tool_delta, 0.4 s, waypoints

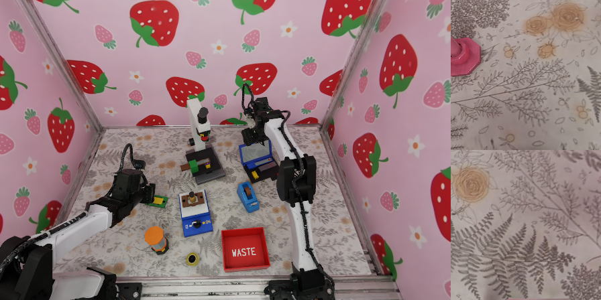R 110 767 702, -18 89 42, 93 1 37, 61. L -310 782 477, -2 68 74, 99 11 -7, 63. Camera 884, 0 77 64, 100 1 0

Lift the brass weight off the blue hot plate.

R514501461499504500501 L506549469485483517490
